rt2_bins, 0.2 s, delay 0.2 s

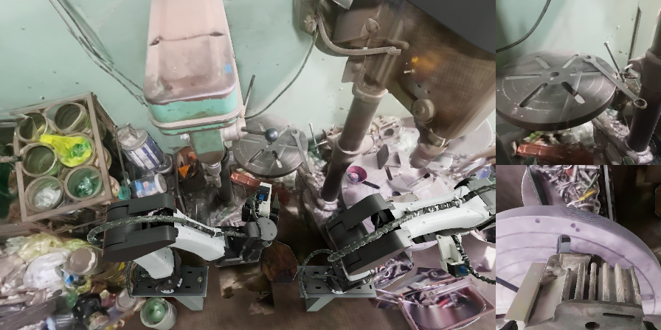R 93 -442 107, 22 -6 -97, -17 98 -10, 74. L 210 -43 84, 95 -27 -18, -28 -96 -1, 51. Camera -184 -11 817, 56 3 -83, 1 -100 -3

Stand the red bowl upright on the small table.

0 137 139 129 113 130 147 50 128 128 128 128 128 128 118
